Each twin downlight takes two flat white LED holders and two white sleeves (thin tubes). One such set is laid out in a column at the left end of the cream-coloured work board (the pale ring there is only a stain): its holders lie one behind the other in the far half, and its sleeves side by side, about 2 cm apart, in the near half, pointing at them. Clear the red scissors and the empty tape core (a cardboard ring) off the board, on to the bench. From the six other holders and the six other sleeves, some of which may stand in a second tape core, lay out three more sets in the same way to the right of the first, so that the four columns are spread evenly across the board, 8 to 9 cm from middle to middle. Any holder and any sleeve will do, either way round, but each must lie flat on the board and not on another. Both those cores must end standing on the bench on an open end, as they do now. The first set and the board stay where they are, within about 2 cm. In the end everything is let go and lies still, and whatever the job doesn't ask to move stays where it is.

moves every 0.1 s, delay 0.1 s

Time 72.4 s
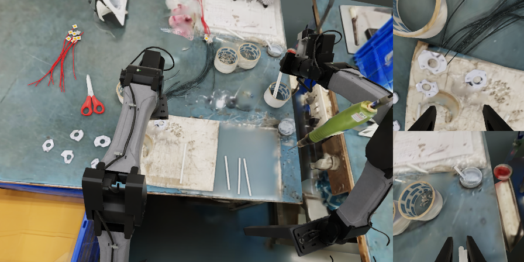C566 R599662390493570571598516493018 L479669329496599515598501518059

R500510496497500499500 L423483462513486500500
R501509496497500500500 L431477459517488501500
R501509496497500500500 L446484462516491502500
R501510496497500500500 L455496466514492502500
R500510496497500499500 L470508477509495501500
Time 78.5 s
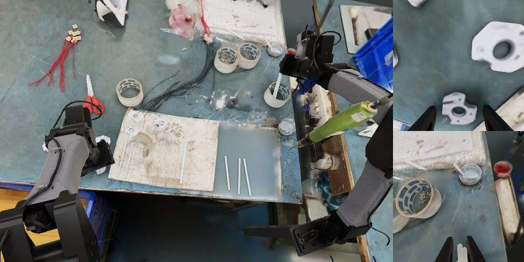C566 R600663389494572569598516492018 L445686295495600503590504544059

R501504500 L496519500
R500504499 L496519500
R500504500 L497519500
R500503500 L497519500
R501504500 L496519501
R500503500 L496519500
R500503500 L496519500
R500503500 L496519501
R500503500 L496519501
R500503500 L496519501
R500503500 L496519500
R501503500 L497519500
R500503500 L496519500
R500503500 L496519500
R500503500 L496519500
R500503500 L496519501
R500503500 L496519500
R500503500 L497519500
R501503500 L496519500
R496503500500499500500 L496519500499500499495
R492503499 L496519500499500499495
R488503498500498500500 L493484510510500502492
R484503497500497500500 L489448518520500506492
R483502498500496500500 L495436524523502507492
R485501498500497500500 L500426530524504507492
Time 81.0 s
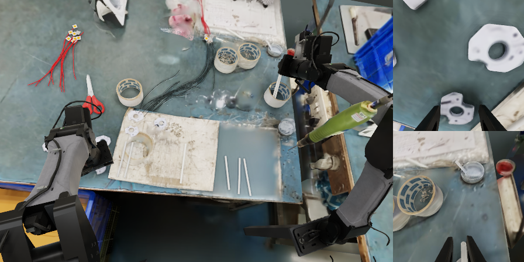C566 R598664389493572569599516494018 L445683296495600507590502544048

R490503497501493496500 L518448537517509505492
R492505496501489491500 L535474542508514502492
R494504496501490491500 L556492544501518501492
R495499500503492494500 L566506540496520500492
R495496502503495496500 L569506531495520500492
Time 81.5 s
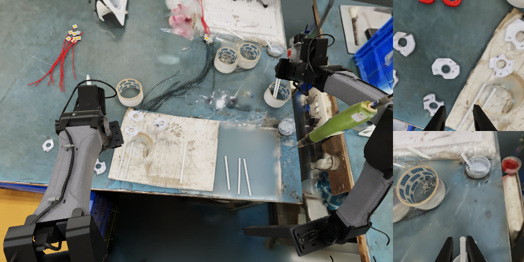C566 R596666387492574567599511500018 L456671311493598521595500531034

R495495502503496498500 L569498527497519500492
R494493504504497499500 L562499520497516500492
R494493504504497499500 L555505515496514500492
R494493503503497499500 L539515505494510501492
R495493504503497499500 L527520499492508501492
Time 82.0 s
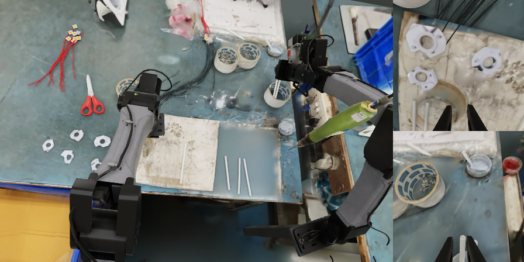C566 R596667386492574567600509502018 L486678321498599514600501505018

R495493504503498499500 L512516497494504501492
R494493504504498499500 L504509500497502501494
R494493504503498500500 L501505500498501500495
R494493504503498500500 L501504501499501500495
R495493504503498499500 L500508500498501500495
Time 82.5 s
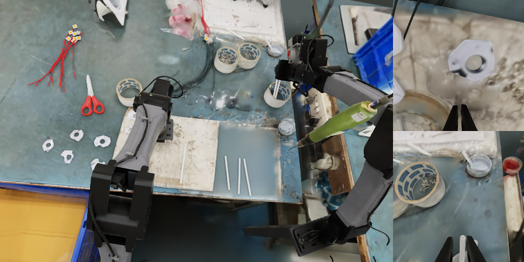C566 R596667386492574567600509502018 L488684319497600507600503503004

R495493504503498499500 L500512498497501501500
R495493504504498499500 L500516497496501501500
R494493504503498499500 L499521496495501501500
R494493504503498500500 L499521496495501501506
R495493504504498500500 L499520496495501501500
